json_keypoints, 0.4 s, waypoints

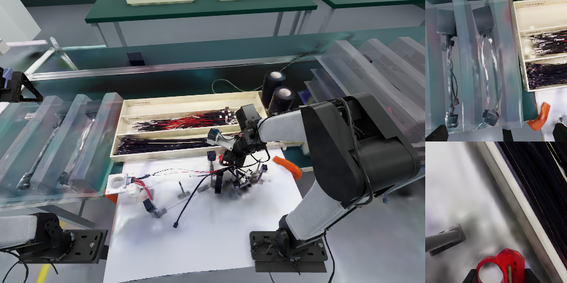R 279 -151 26, 13 47 -87, 93 -37 -6, 42. L 273 355 320, 47 0 -88, -1 -100 -1, 95. Camera -65 -108 607, 59 0 -81, 0 -100 0
{"right": {"points": [262.7, -206.9, 130.6, 250.1, -139.5, 27.4, 307.2, -162.4, 23.9]}, "left": {"points": [216.9, 355.1, 426.3, 272.3, 297.8, 319.8, 273.7, 412.4, 320.6]}}

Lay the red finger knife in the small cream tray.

{"right": {"points": [273.7, -211.5, 184.9, 261.8, -144.4, 81.9, 316.0, -165.3, 78.5]}, "left": {"points": [238.9, 326.8, 400.2, 271.8, 268.7, 286.9, 300.3, 372.3, 293.2]}}
